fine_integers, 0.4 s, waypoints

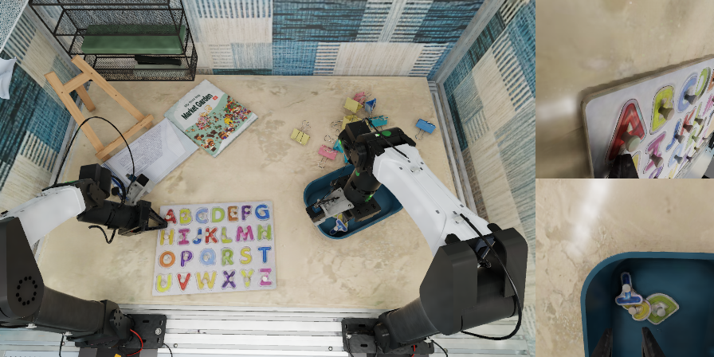R 256 -207 95, -22 12 -97, 89 44 -14, 20. L 248 243 18, 3 -65 -76, 6 -76 65, 0. Camera 47 -41 791, 40 2 -92, 2 -100 -1
25593,-20720,9536,-15397,-24492,193,2006,24805,24320,1807,24356,892,66,0

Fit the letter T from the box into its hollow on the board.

24516,-20342,2776,-14327,-24858,-312,1930,24252,25152,561,25049,1014,-205,0
